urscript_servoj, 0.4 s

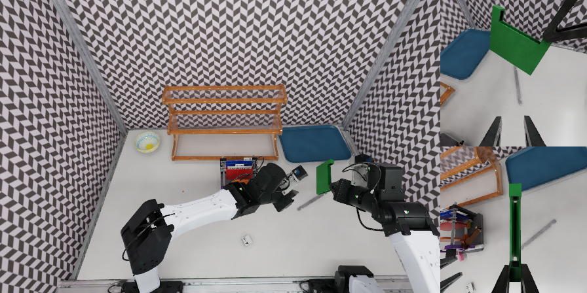R joints -2 48 56 -53 -10 17, 252 -285 230, 69 15 -71, -14 -94 -33, 13. L joints -60 103 78 -7 3 7, 260 -161 201, 37 -77 -52, -92 -40 -6, 26. Camera -104 64 875, 64 1 -77, -1 -100 -2
servoj([-0.0290, 0.8456, 0.9724, -0.9226, -0.1712, 0.3031]) # right
rq_move(218) # right
servoj([-1.0494, 1.7899, 1.3692, -0.1252, 0.0546, 0.1285]) # left
rq_move(185) # left

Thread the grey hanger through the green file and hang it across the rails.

servoj([-0.1590, 1.0006, 0.9862, -0.7950, -0.1034, 0.2592]) # right
rq_move(255) # right
servoj([-1.0754, 2.0115, 1.5785, -0.2902, -0.0079, 0.0646]) # left
